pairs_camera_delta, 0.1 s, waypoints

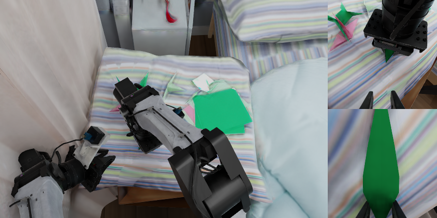R -47 99 818, 0 45 89, 52 76 -39, 30. L -143 121 716, 56 -20 80, 74 56 -37, 24. Camera 793, 0 -44 -90

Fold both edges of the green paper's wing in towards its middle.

R: position x=-1 y=-2 z=-9 rotation rx=+1.7 ry=-2.1 rz=-2.8 grip=-3 | L: position x=+11 y=+6 z=+25 rotation rx=+7.9 ry=+7.0 rz=+7.6 grip=-1
